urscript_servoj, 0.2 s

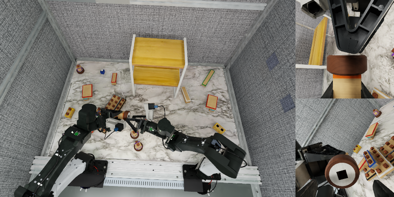R joints 57 87 32 54 -11 54, 211 78 205, 37 93 -5, 52 -25 -81, 82. L joints -19 45 35 -23 28 75, 229 139 207, 54 -69 -47, -67 -1 -75, 31. Camera -91 0 981, 48 0 -88, 4 -100 2
servoj([0.9921, 1.5270, 0.5504, 0.9364, -0.1960, 0.9461]) # right
rq_move(30) # right
servoj([-0.3359, 0.7884, 0.6148, -0.3997, 0.4949, 1.3062]) # left
rq_move(170) # left

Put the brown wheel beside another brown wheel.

servoj([0.9998, 1.5530, 0.5864, 0.9410, -0.1785, 0.9464]) # right
rq_move(28) # right
rq_move(255) # left
